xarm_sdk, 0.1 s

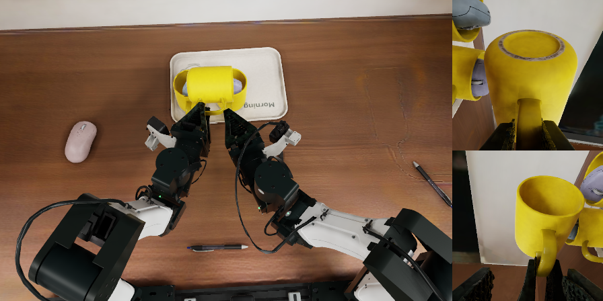R 344 12 209, 92 38 -8, -2 -17 -99, 49. L 392 75 181, 95 -29 -6, 8 8 99, 14. Camera 24 31 907, 35 -1 -94, -3 -100 -1
right.set_servo_cartesian([343.6, 11.7, 209.0, -94.8, -8.7, -66.9])
right.set_gripper_position(476)
left.set_servo_cartesian([391.8, 75.3, 180.5, 93.3, 5.7, 73.2])
left.set_gripper_position(137)

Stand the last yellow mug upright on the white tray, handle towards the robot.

right.set_servo_cartesian([346.1, 15.9, 221.1, -93.4, -7.7, -66.6])
right.set_gripper_position(465)
left.set_servo_cartesian([399.0, 74.9, 212.8, 87.7, 6.9, 73.6])
left.set_gripper_position(0)
